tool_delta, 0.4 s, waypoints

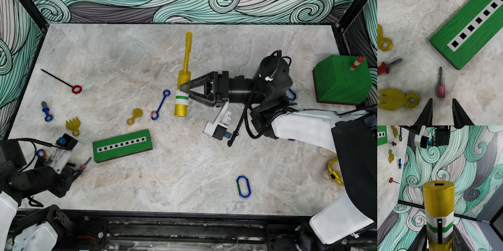R -13 466 306, -100 -5 0, 4 -93 -36, 28. L -330 661 176, 24 86 44, 86 1 -50, 24. Camera 698, -2 91 42, 100 2 0

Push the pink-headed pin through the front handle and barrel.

R500500500500500500472 L496499522500500499501
